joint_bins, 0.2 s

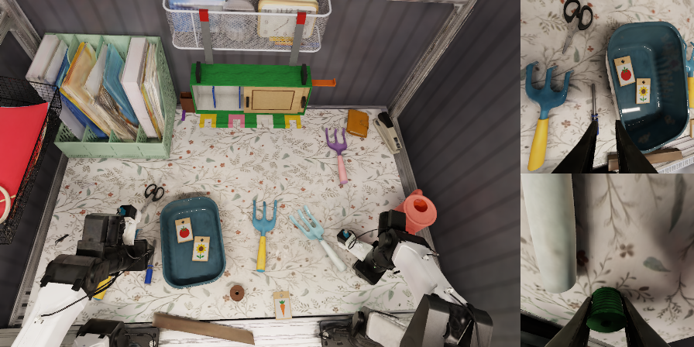R joints -18 76 32 -47 0 -60, 164 -354 16, -2 1 -100, 69 -73 -2, 37. L joints -7 54 36 -48 10 -8, 209 245 105, 36 -24 -90, -6 -97 23, 26. Camera 12 -1 908, 46 -7 -89, -4 -100 5

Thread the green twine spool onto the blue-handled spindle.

128 128 128 128 128 128 0 140 123 123 120 132 140 70
